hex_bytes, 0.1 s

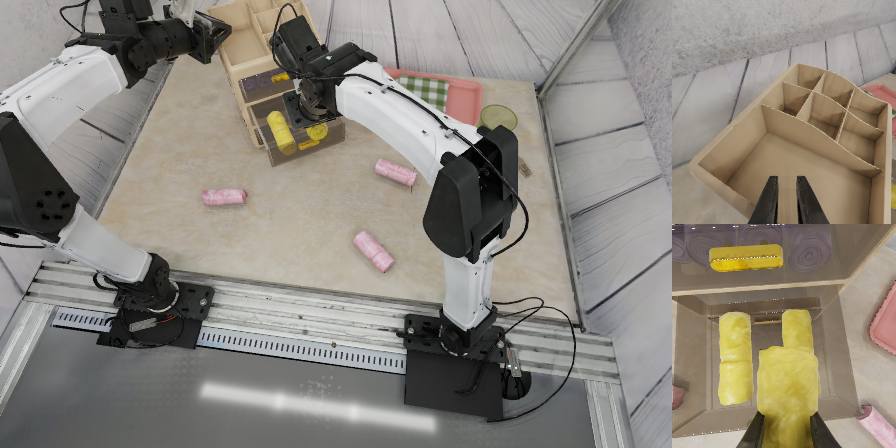R -54 510 491, -18 82 54, 94 -3 34, 27. L -225 417 624, 55 35 76, 80 2 -60, 13. Camera 708, 0 91 42, 100 0 0

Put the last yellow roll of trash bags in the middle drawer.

7FE8178167E080581AC5980080080080380E807DEB
